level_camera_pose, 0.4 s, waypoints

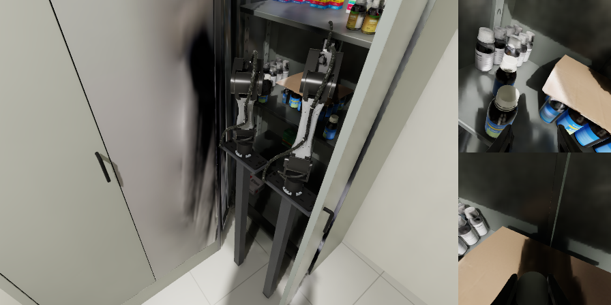R 421 478 1117, 35 36 86, 93 0 -37, 29. L 171 570 1122, 52 21 83, 82 -38 -42, 44. Camera 696, 0 66 75, 100 0 0
R605620529535536586593500463029 L543642531552521583582462458044

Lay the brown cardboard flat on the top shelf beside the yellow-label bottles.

R605616529536529589593500463000 L552641525562512578561430463044
